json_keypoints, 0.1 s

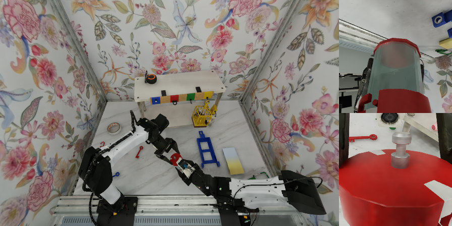R 161 -19 128, 70 60 -39, 70 -68 21, 52. L 178 14 182, -36 -63 -68, 80 -59 12, 61. Camera -110 31 878, 64 1 -77, 0 -100 -1
{"right": {"points": [77.2, -91.7, 174.5, 135.9, 4.9, 120.5, 186.2, -43.8, 135.6]}, "left": {"points": [221.6, 89.7, 264.4, 210.4, -10.2, 187.3, 145.6, 38.0, 177.2]}}

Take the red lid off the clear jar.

{"right": {"points": [77.2, -91.6, 173.4, 150.1, -8.9, 123.7, 172.0, -30.1, 130.3]}, "left": {"points": [225.2, 86.5, 263.1, 190.8, 0.5, 184.2, 162.5, 28.6, 176.3]}}
